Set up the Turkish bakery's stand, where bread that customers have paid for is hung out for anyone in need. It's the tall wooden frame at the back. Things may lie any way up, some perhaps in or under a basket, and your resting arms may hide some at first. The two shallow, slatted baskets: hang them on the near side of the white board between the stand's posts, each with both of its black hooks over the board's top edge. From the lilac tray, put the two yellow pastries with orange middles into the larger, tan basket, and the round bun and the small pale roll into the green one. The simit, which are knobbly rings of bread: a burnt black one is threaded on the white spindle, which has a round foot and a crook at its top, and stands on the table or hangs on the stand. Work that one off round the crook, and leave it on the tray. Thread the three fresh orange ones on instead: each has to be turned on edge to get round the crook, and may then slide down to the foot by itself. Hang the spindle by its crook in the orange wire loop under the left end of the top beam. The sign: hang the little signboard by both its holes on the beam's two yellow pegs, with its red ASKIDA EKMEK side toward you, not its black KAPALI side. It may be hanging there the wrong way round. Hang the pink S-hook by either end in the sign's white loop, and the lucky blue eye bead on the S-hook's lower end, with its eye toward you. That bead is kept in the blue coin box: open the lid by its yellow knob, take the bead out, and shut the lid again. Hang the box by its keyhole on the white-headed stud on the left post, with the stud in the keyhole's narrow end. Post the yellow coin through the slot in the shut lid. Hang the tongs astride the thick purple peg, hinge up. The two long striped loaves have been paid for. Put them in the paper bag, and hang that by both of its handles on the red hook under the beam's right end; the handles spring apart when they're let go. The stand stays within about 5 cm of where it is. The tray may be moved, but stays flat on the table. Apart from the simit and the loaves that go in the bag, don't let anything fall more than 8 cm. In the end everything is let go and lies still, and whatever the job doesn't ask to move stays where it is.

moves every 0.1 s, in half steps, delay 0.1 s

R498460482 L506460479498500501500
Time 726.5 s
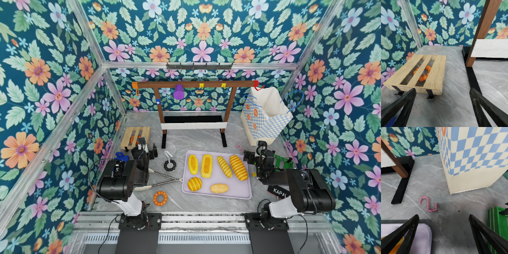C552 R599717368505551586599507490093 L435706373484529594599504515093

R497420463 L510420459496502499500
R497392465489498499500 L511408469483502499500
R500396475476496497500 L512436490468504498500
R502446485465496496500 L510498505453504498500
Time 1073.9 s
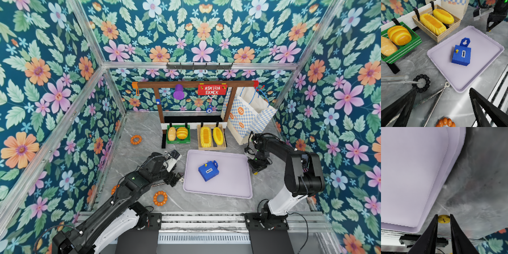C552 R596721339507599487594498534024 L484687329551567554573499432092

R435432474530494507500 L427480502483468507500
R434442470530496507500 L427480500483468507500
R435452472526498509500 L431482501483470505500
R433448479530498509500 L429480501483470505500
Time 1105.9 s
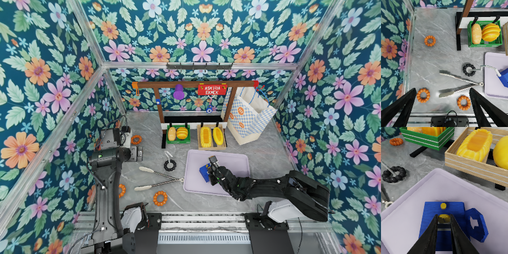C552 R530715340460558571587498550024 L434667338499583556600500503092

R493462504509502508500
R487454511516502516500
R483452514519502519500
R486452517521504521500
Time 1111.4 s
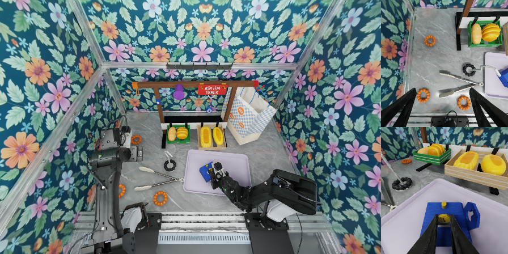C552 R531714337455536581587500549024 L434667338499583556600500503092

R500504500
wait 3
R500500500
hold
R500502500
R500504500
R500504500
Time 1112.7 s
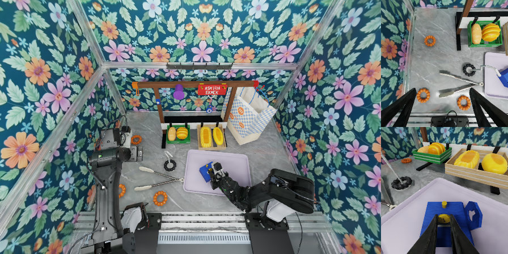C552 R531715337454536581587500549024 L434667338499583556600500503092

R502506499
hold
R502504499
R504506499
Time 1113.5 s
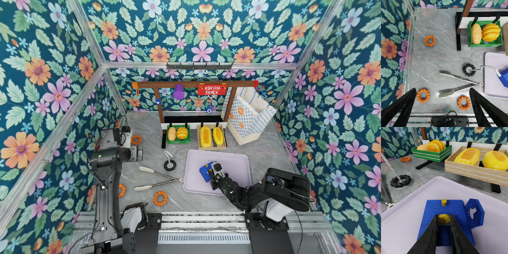C552 R531716337455537581587500549024 L434667338499583556600500503092

hold
hold
hold
hold
R500502500500500500514
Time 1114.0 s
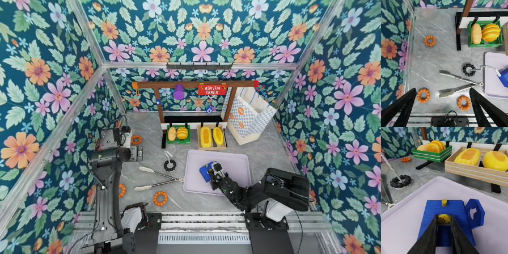C552 R531716337455537581587500549024 L434667338499583556600500503092

R500502500500500500509
hold
hold
hold
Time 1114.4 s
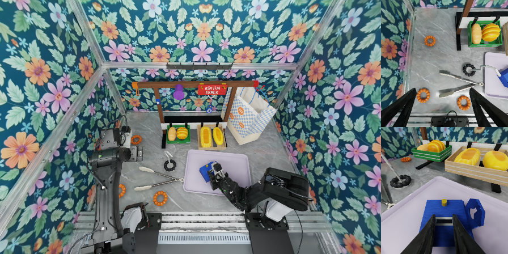C552 R531716337454536581587500549034 L434667338499583556600500503092

hold
hold
R506480492 L527512493502510499500
R511460482 L555522487506522498500
R514444477 L576532480508528498500
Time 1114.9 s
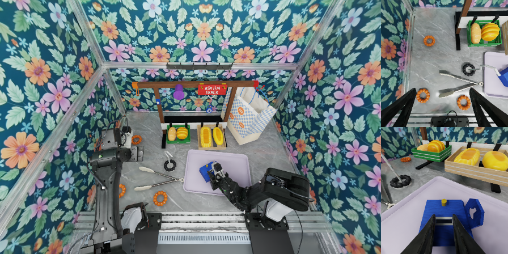C552 R532715337454536581587500549034 L436668337501583556600500499092

R528444476495504497500 L578528480511530496500
R544464480488506489500 L575526485511528496500
R551474482484508484500 L570526490511526496500
R562480489479510481500 L570528490511524496500
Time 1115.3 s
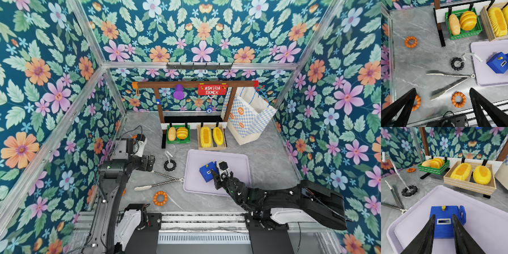C552 R535702334453532583588504548034 L450674332514581557598498479092

R572482496474514479500 L571528492513524496500
R580486500473516479500 L569526493513522496500
R586490500469516481500 L570522495513522496500
R587494496466512479500 L570522497515522495500
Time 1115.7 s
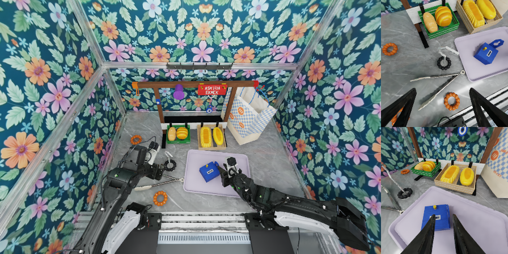C552 R545694335461538584591505540034 L463680328527578556592497460092

R583492491467510481500 L568522497515520495500
R580486487465508484500 L570522497515520495500
R579484486466508486500 L573518498517520493500
R577482486467508487500 L573518500517520493500
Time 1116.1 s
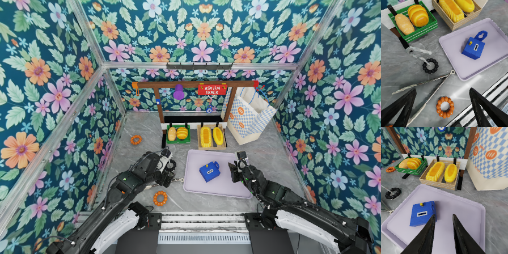C552 R558690336472549583595504530034 L476685324538576553583497444092

R574480483467506489500 L573522506517520493500
R571478480469504489500 L577524511516520491500
R569474478470502491500 L581528517516520491500
R543484476477496493500 L560514517514512491500
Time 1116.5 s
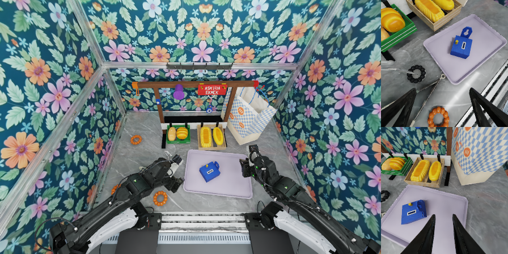C552 R571684338483558579598504518034 L487692322547574548573498432092

R541484477475496493500 L560512525515512489500
R545482477473496494500 L565516532515512489500
R562468485473502494500 L575528533515518489500
R540474481480498496500 L560514525513516489500
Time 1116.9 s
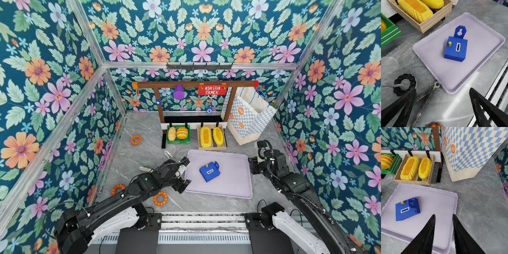C552 R581680338490566574599503511034 L496698324551573546568498427092

R533478477478494496500 L563514526515518487500
R536480476476496497500 L570512530516520484500
R553468481476502497500 L577522532514522485500
R536474482481498500500 L562518524511518488500
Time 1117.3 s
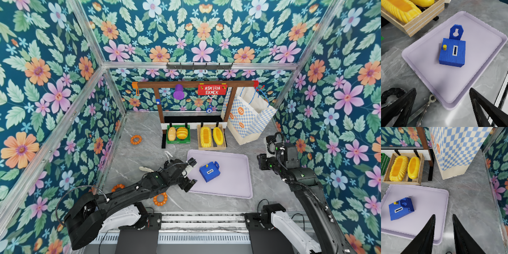C552 R591675338497572569600501504034 L504706327555572543563499422092

R523480478482494502500 L557506522513516488500
R516484476482492502500 L553498521514516485500
R516480478484494501500 L550504518511514488500
R513482481486496502500 L543502516512514490500
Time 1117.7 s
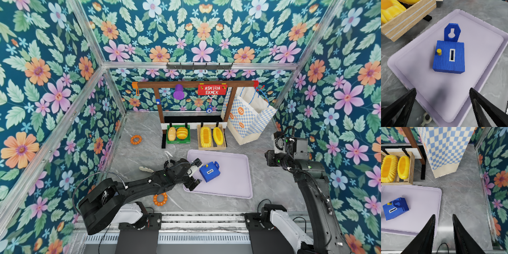C552 R598671339501577564600499500034 L511711330559570540558498419092

R508486479489494504500 L538496515512512490500
R504488480490494503500 L536492514510512491500
R502486480490494503500 L533492513510510491500
R498486482493496504500 L531490511508510491500
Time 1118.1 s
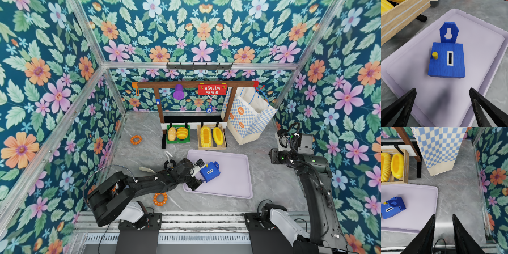C552 R602671339503580560600498499034 L514714331561569539555498416092

R501484483493496504500 L531488513510508491500
R500486481493496504500 L531488513510508491500
R497488482493496504500 L528484514508508493500
R490490482495494506500 L524480511508506493500
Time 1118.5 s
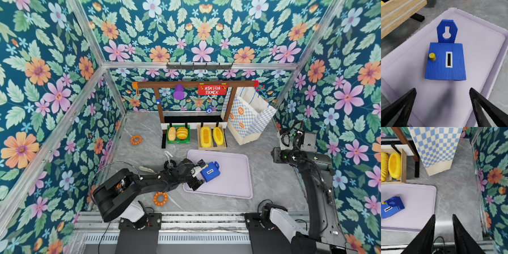C552 R604669339504581558600497498034 L516716332562569537553498415092

R486492481495494506500 L522476510508506493500
R486492483495494506500 L518478509508504493500
R486492483495496506500 L517480507508504493500
R487492485497496505500 L517480507506504494500
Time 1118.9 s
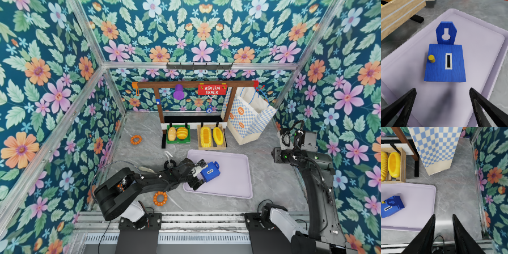C552 R604669338504582558600497498034 L517716332563568538552499415092

R489494487497496505500 L515482508506504494500
R492498488497496505500 L510488505505504496500
R495498491 L505496503
R499498496
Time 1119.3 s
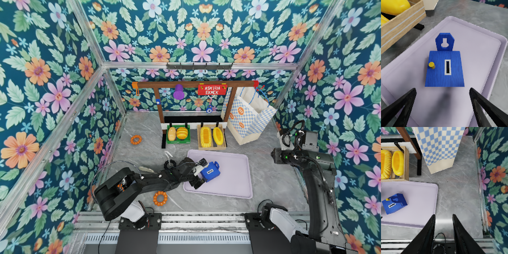C552 R603668337501583556600499500034 L519714333566565538551500414092

hold
hold
hold
hold
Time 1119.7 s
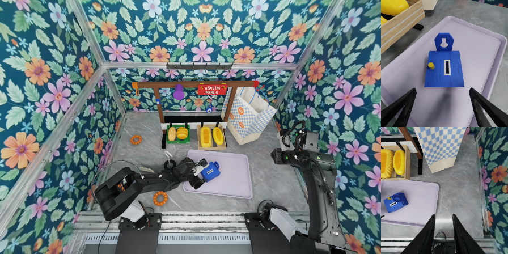C552 R603668336500583556600500501034 L519714333566565538550500413092

L515512508
L532526515
L542534520
L542530520499496498500
L529512518503494495500
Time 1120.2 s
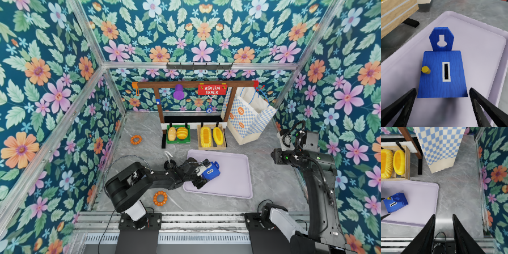C552 R603668336500583556600500500034 L523719334565567536549500413092

L525506519503494495500
L518506517503492497500
L518510517501494497500
L512512513501494497500
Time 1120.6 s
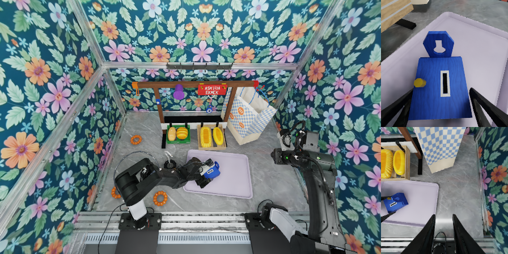C552 R603668336500583556600500500034 L528721336566566536548500412092

L506508511499494498500
L506508511500492500500
L508506512500492500500
L511510513500492500500
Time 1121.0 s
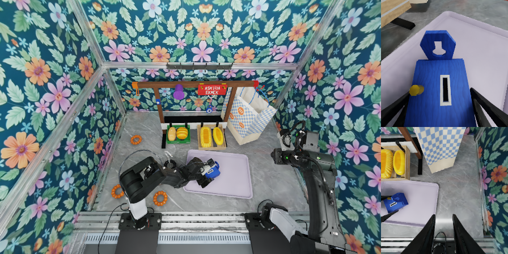C552 R603668336500583556600500500034 L530723337567565536548500412092

L507512510500494500500
L502510508500494500500
L499506504500494500500
L497502505500494500500
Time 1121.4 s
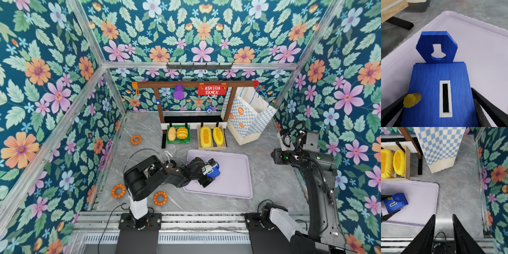C552 R603668336500583556600500500034 L531724338567565536548500412092

L497502503498494501500
L497504503498494501491
L495504504498494501491
L495504504498494501482
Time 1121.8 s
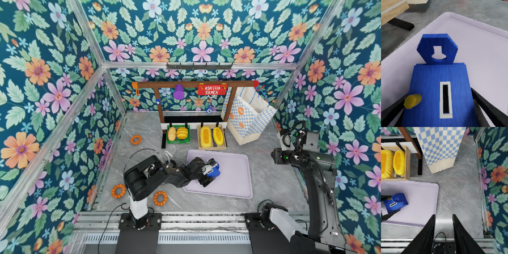C552 R603668336500583556600500500034 L532724339567565537549500413086

L496504501498496501482
L497504499498498501482
L497504499498498501491
L497504499498498501491
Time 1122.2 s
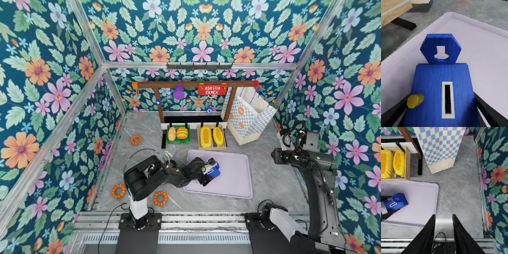C552 R603668337500582557600500500034 L531724339566565538550500413081

L497504499498500501491
L497504499
L497504499
L497504499
L497504499
L497504499
L497504499
L497504499
L497504499
L499504498
L499504498
L499504498
L497504499
L496464499501498502490
L494424500
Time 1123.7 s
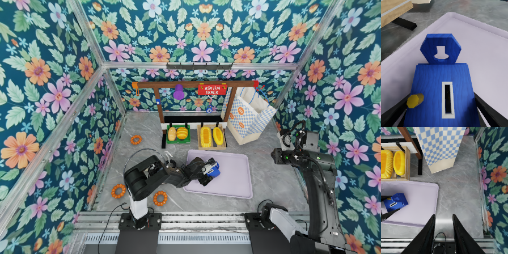C552 R603668337500582557600500500034 L531724339566565538551500414081

L475386506503492501490
L463350516510488497490
L454334533515482493490
L439340545515476495490
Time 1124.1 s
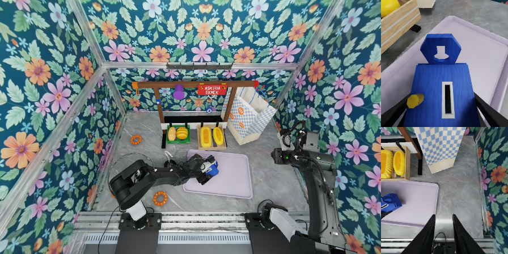C552 R603668337500582557600500500034 L527712338563568538552500415081

L420366559510466499490
L407388565504460501490
L410406566502460499490
L419416561502464499490
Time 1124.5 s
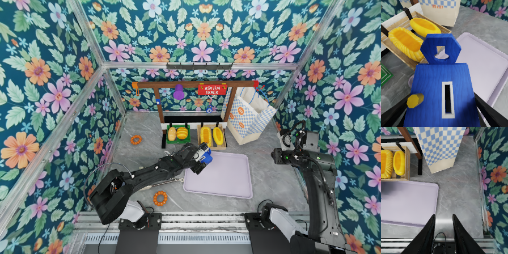C552 R603668337500582557600500500034 L516696347555567550566502425081

L429416554503468497490
L433412553505470494490
L433406555508468493490
L433404555510468493490
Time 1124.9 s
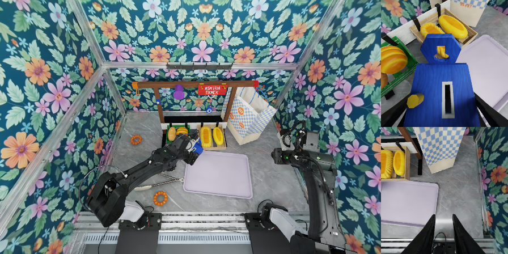C552 R603668337500582557600500500033 L504691356543572555578501438081

L435410548509470495490
L437418541508472498490
L437426534504474499490
L439434532503474501490
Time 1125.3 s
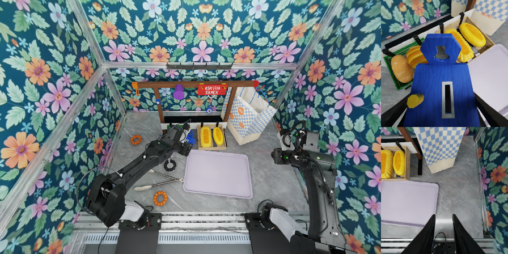C552 R603668337500582557600500500033 L494684363534573559587500450081

L439440534501474502490
L439446534501474504490
L439448532501472504490
L437446532501472504490
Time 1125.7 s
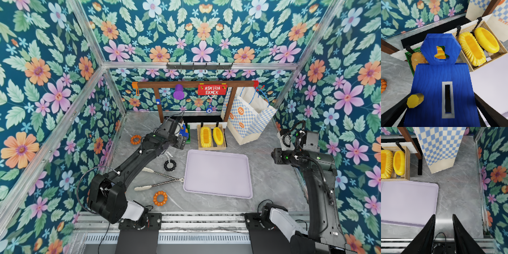C552 R603668337500582557600500500033 L485680368524576560592500462081

L432436538503470503490
L428430546503468503490
L426428546503468503490
L417418556505462503490
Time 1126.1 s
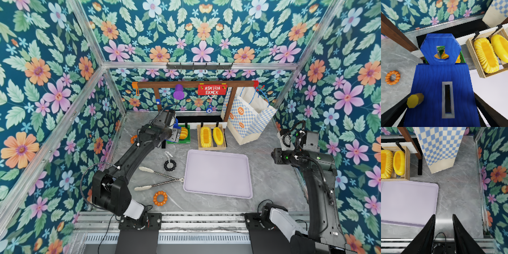C552 R603668337500582557600500500033 L475675375514579560597501476081

L407412563505458503490
L416414558507462502490
L429422548508468500490
L451430536510476499490
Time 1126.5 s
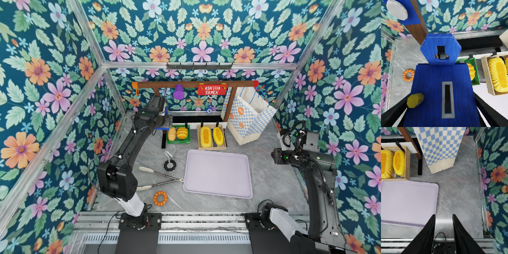C552 R603668337500582557600500500033 L463665386502579561600502495081

L461430537513480496490
L474440525514486498490
L481452512513490500490
L487462500511494501490
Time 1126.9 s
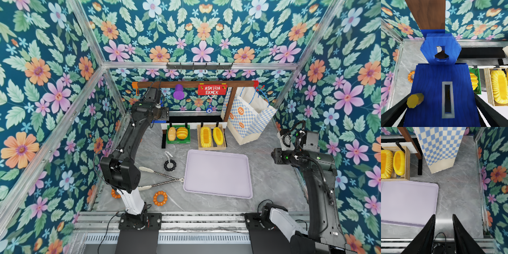C552 R603668337500582557600500500033 L459660392498578562600500503081

L489462499511496501490
L490460501513496500490
L490460501513496502490
L490462501513498502490
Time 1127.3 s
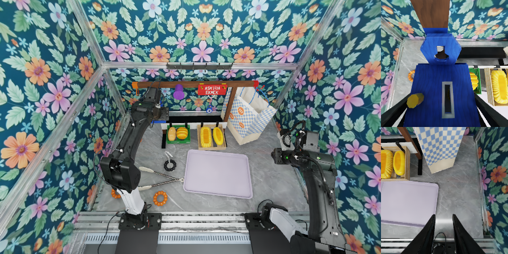C552 R603668337500582557600500500033 L458660392498578562600500504081

L492466500511498501490
L496468499510500499490
L497470499510500499490
L499478498508500500490
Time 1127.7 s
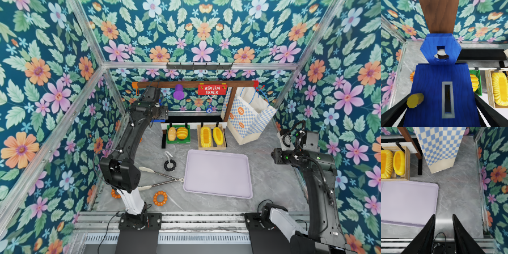C552 R603668337500582557600500500033 L457658392496577564600500506081

L500486500
L501496502
L503506503
L503508501
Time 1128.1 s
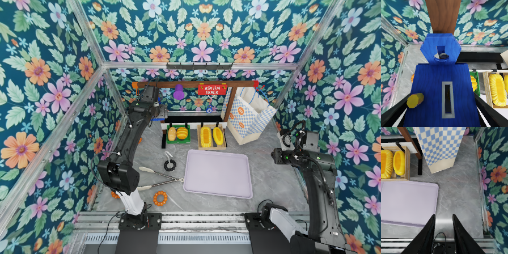C552 R603668337500582557600500500033 L457655392496574567600500506081

L503510501
L503510501
L503510501
L502510499
L502510499
L502510499
L500508500
L500506500
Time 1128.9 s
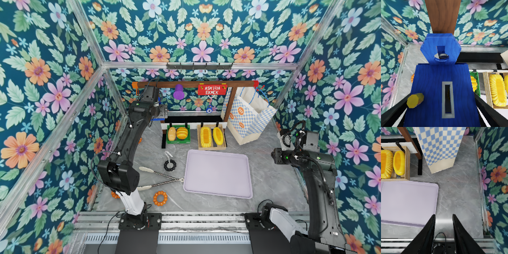C552 R603668337500582557600500500033 L457655392496574567600500506081

L500506500
L501504502
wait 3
L500506508498502501490
L500510515501502502490
L503516516
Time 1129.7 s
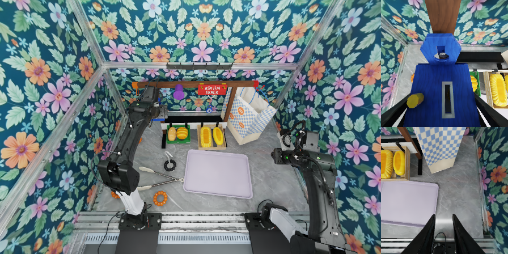C552 R603668337500582557600500500033 L457656392496575566600500506081

L503518516
L502524512
L501526510
L501526510
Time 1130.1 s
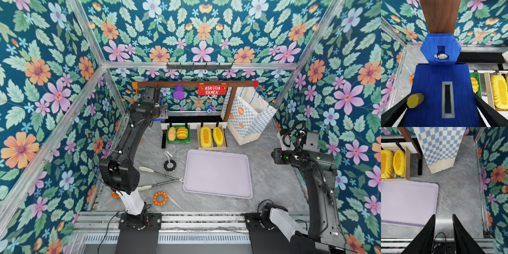C552 R603668337500582557600500500033 L457658393496575566600500506081

L501522510
L501520510505504503490
L501518510507504502490
L502520506507504502490
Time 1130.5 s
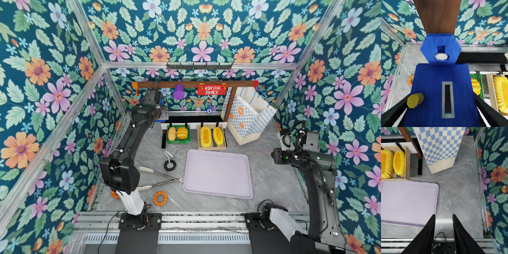C552 R603668337500582557600500500033 L457662395496574567600500506081

L503514501507504502490
L503502503509504501490
L503496501509504501490
L502496499509504501490
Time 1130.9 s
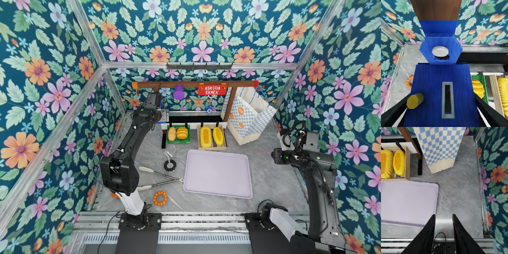C552 R603668337500582557600500500033 L457665396496572569600500506081

L500498500507504502490
L500498500507502502490
L501498497
L502500499
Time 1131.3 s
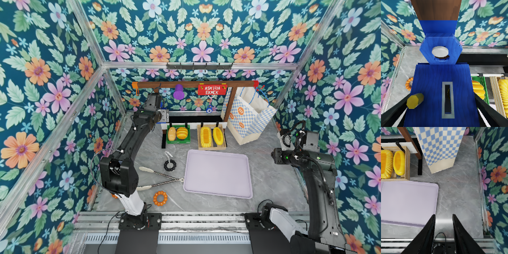C552 R603668337500582557600500500033 L457666396496570571600500505081

L499500498505502503490
L499502498505502503490
L499504498505502503490
L499504498505502503490
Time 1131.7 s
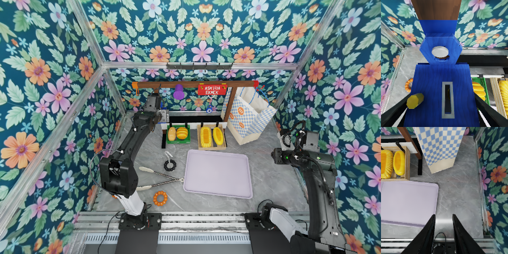C552 R603668337500582557600500500033 L457666397496569573600500506081

L499504498
L499508498507502502490
L498510501507502502490
L498510501507502502490
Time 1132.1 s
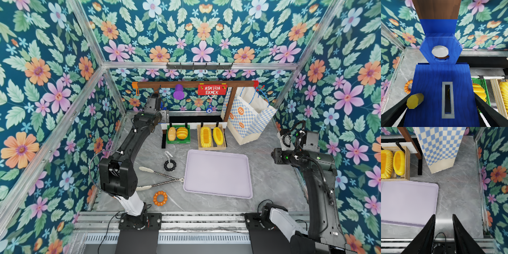C552 R603668337500582557600500500033 L457666397496566575600500505081

L500508500
L500508500
L500508500
L500508500
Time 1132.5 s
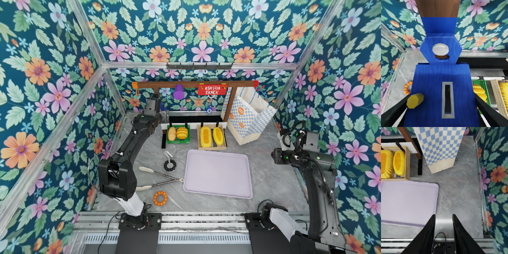C552 R603668337500582557600500500033 L457667397496565576600500505081

L500508500
L500508500
L500508500
L500508500
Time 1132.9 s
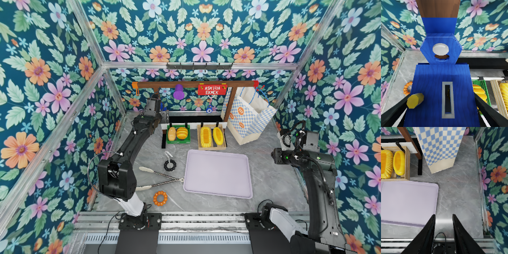C552 R603668337500582557600500500033 L457666397496564577600499505081

L500508500
L500508500
L500508500
L498508501
L500508500496500501514
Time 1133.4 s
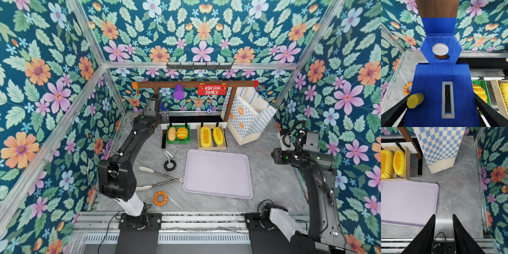C552 R603668337500582557600500500033 L457666397496564577600500505081

L500508500498500501512
L500508500498500501510
L501504497
hold
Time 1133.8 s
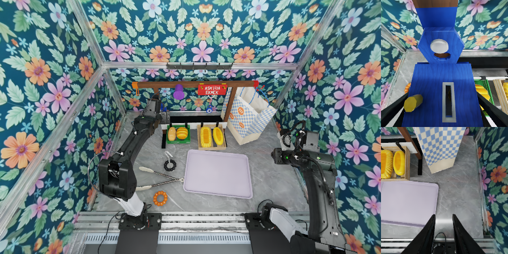C552 R603668337500582557600500500033 L457668397495564577600502504092

L501496497
L502488487
L503480476
L504472465
L503462457
L500448446
